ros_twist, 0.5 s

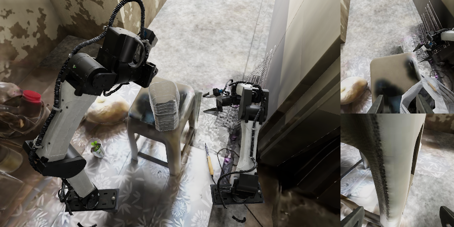R 469 -232 326, 10 95 -31, 99 -8 8, 93. L 319 25 762, 66 -42 -62, -56 -83 -4, 39. Camera -128 -29 1219, 52 -1 -85, -4 -100 -1

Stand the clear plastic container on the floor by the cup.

right_twist: {linear: {x: -0.001, y: 0.000, z: 0.001}, angular: {x: 0.00, y: 0.00, z: 0.00}}
right_gripper: {position: 0.094}
left_twist: {linear: {x: 0.000, y: 0.000, z: 0.000}, angular: {x: 0.01, y: -0.01, z: 0.01}}
left_gripper: {position: 0.040}
